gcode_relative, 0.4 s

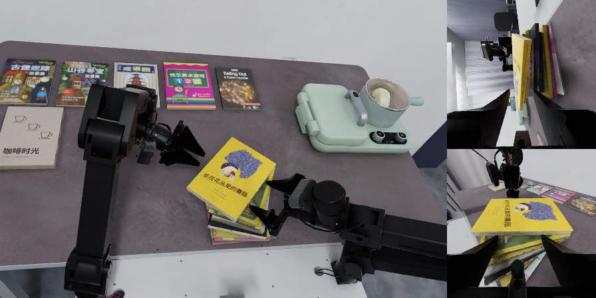R 169 -90 110, 60 68 -42, 75 -66 0, 87. L 281 60 120, -42 -88 -22, 11 20 -97, 45. Camera -251 201 839, 60 -23 -77, -14 -97 18

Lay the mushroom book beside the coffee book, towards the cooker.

T1 G91 G1 X0.3 Y0.5 Z-0.4 A0.0 B0.0 C0.0 S87.6
T2 G91 G1 X-0.7 Y-2.0 Z-0.4 A-0.1 B0.2 C-0.3 S44.6
